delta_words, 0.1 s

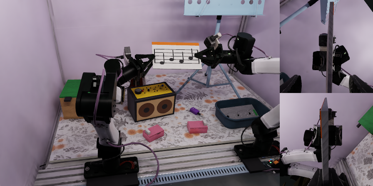R 239 341 857, -100 -4 -5, -6 79 62, 4. L 48 350 834, 83 -30 48, 5 -81 -59, 45. Camera 688, 0 52 85, 100 -1 0

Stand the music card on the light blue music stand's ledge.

R right 0 close 4 L right 7 up 13 away 9 tipaway 2 ccw 2 open 1
